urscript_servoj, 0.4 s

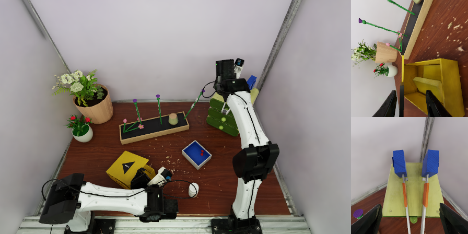R joints 9 111 125 -52 33 25, 518 -319 335, 69 -44 -57, -54 -84 -1, 84. L joints -84 99 66 -81 -63 -47, 170 80 157, 86 26 -43, -29 -45 -85, 43. Camera -113 -69 877, 64 2 -77, 0 -100 -2
servoj([0.1502, 1.9381, 2.1771, -0.9003, 0.5811, 0.4351]) # right
rq_move(13) # right
servoj([-1.4717, 1.7248, 1.1470, -1.4085, -1.1022, -0.8238]) # left
rq_move(132) # left

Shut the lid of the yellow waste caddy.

servoj([0.1555, 1.9344, 2.1675, -0.9346, 0.6116, 0.4459]) # right
rq_move(15) # right
servoj([-1.4916, 1.8794, 1.1232, -1.3640, -1.0896, -0.9324]) # left
rq_move(130) # left
